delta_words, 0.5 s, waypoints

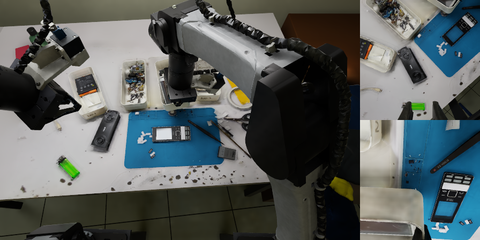R -12 460 304, -8 100 -4, 19 -2 -98, 2. L -211 309 205, 22 90 38, 77 8 -64, 23. Camera 549, -1 88 48, 100 1 0

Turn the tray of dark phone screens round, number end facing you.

R right 15 up 24 near 1 tipaway 4 ccw 9 tipright 2 close 2 L right 45 down 28 near 21 tipaway 2 cw 26 tipleft 2 close 1
